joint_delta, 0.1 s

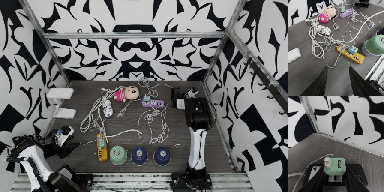R joints 5 128 76 4 58 42, 501 -413 65, 42 -82 -39, -89 -46 1, 40. L joints 51 49 36 -77 51 92, 165 300 155, 60 -49 -64, -65 -76 -2, 53. Camera -124 -55 883, 63 -1 -78, -1 -100 1

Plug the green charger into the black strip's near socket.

R500500500500500500484 L507500504490514489501
